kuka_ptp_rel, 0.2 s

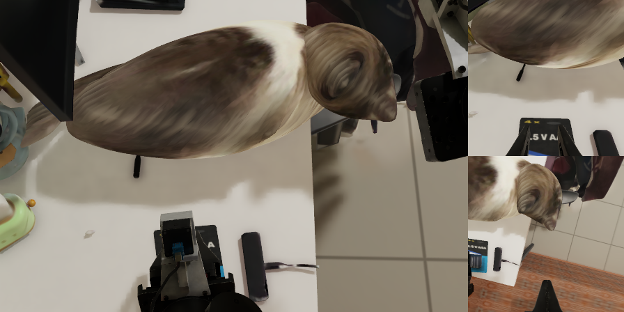R joints 8 79 89 -78 3 5, 292 -195 264, 38 2 -92, 4 -100 0, 0. L joints -54 82 17 26 -44 -28, 268 62 67, 89 -4 -45, -6 -100 -3, 30. Camera 98 34 727, 38 -7 -92, -19 -98 0

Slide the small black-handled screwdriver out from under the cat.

L: PTP_REL {A1 8.82, A2 0.91, A3 -1.07, A4 4.89, A5 8.71, A6 5.87}
L: GRIP(29.8)
